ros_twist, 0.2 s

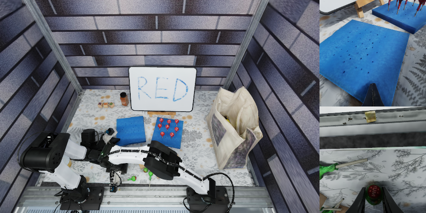R 119 134 19, 8 -3 -100, 5 100 -3, 26. L 292 181 30, 54 -68 -50, -79 -61 -4, 0. Camera -142 -76 873, 64 0 -77, 0 -100 0

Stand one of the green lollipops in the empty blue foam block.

right_twist: {linear: {x: 0.048, y: -0.028, z: 0.128}, angular: {x: 0.22, y: 0.11, z: -0.23}}
right_gripper: {position: 0.000}
left_twist: {linear: {x: 0.000, y: 0.000, z: 0.000}, angular: {x: 0.01, y: 0.01, z: 0.00}}
left_gripper: {position: 0.000}
